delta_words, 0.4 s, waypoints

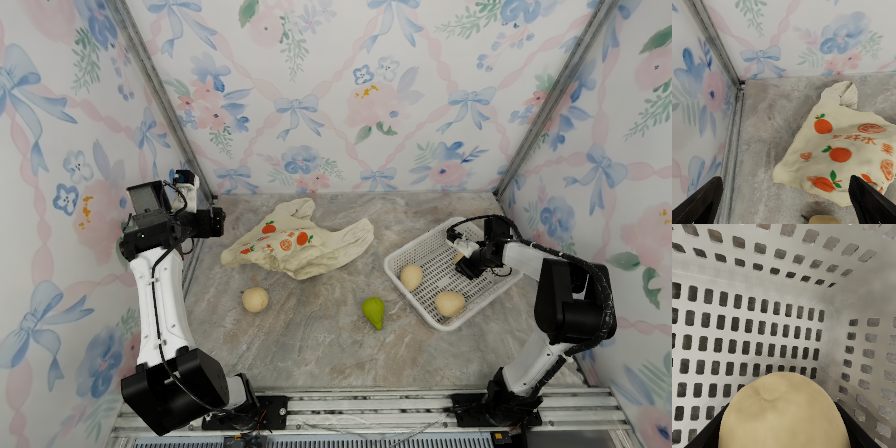R 414 833 523, -8 90 43, 73 -24 64, 64. L -333 556 489, 1 60 80, 100 2 -2, 91. Camera 865, -1 77 64, 100 1 0

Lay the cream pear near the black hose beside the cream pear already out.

R tipaway 0 close 17 L right 0 tipaway 0
